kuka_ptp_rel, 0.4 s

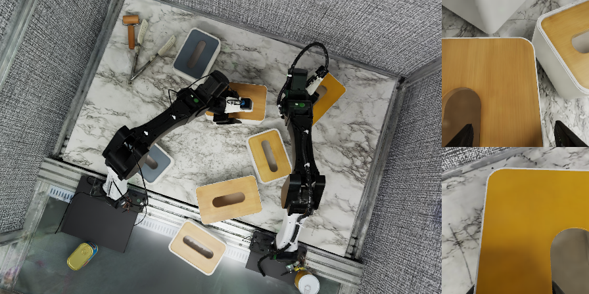R joints 16 133 112 -37 26 33, 568 -218 96, 58 -30 -76, -43 -90 2, 47. L joints -27 121 91 -26 34 39, 414 -17 99, 14 -70 -70, -98 -21 1, 65. Camera 167 -29 1199, 10 3 -99, 31 -95 0

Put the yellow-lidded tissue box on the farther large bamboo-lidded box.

R: PTP_REL {A1 0.22, A2 -0.83, A3 -0.03, A4 -0.02, A5 -1.45, A6 -2.01}
R: GRIP(31.4)
L: PTP_REL {A1 1.13, A2 -4.30, A3 3.31, A4 -5.77, A5 0.23, A6 -5.73}
L: GRIP(64.6)
